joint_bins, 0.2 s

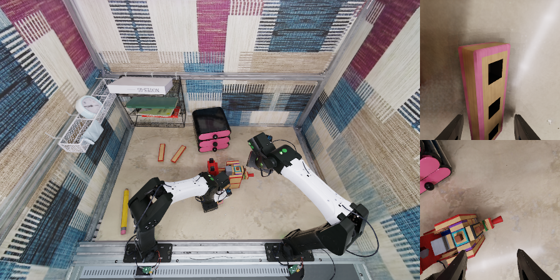R joints 32 84 84 -65 17 47, 317 -174 220, 49 -4 -87, -29 -95 -12, 57. L joints -53 105 68 -52 -3 20, 202 50 22, 3 1 -100, -95 -30 -3, 53. Camera -105 47 911, 63 -1 -78, -1 -100 1

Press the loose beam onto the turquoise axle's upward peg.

128 128 128 128 128 128 164 128 128 127 128 128 128 155
